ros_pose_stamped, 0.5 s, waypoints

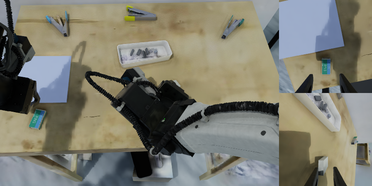R 337 -72 37, 81 -24 -53, 35 -53 77, 25. L 278 257 92, 28 -6 -96, -18 -98 0, 44. Camera 57 5 555, 45 0 -89, 0 -100 1
right_pose: {position: {x: 0.3366, y: -0.0718, z: 0.0374}, orientation: {x: 0.796, y: 0.366, z: 0.364, w: 0.317}}
right_gripper: {position: 0.0251}
left_pose: {position: {x: 0.2779, y: 0.2567, z: 0.0924}, orientation: {x: 0.985, y: -0.091, z: 0.146, w: 0.016}}
left_gripper: {position: 0.0444}

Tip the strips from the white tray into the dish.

right_pose: {position: {x: 0.3120, y: -0.0659, z: 0.0406}, orientation: {x: 0.796, y: 0.365, z: 0.366, w: 0.316}}
right_gripper: {position: 0.0264}
left_gripper: {position: 0.0454}
